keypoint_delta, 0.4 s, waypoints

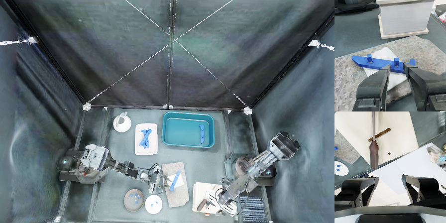R 244 1066 -16, -20 93 -31, 84 0 -55, 45. L 37 1198 124, 92 35 -20, -21 0 -98, 18. Camera 1258, 2 89 45, 100 -2 0

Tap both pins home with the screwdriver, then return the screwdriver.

R475539520493502519489502498 L446511528514458497515457529
